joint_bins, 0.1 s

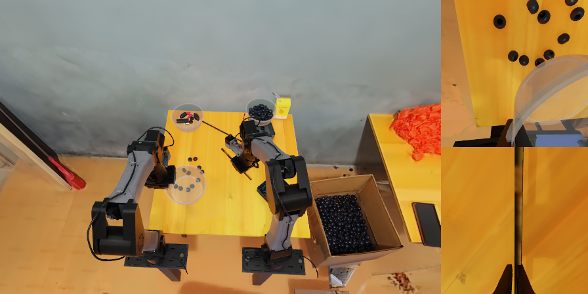R joints 14 102 66 -43 -9 -25, 336 -83 53, 14 21 -97, 65 -76 -6, 7. L joints 0 75 56 -68 8 -4, 214 179 115, 3 -13 -99, 6 -99 13, 3. Camera -187 -27 1000, 54 2 -84, 5 -100 0

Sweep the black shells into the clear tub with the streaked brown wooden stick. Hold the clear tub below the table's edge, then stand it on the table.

132 126 126 129 129 138 0 140 133 132 128 128 140 0
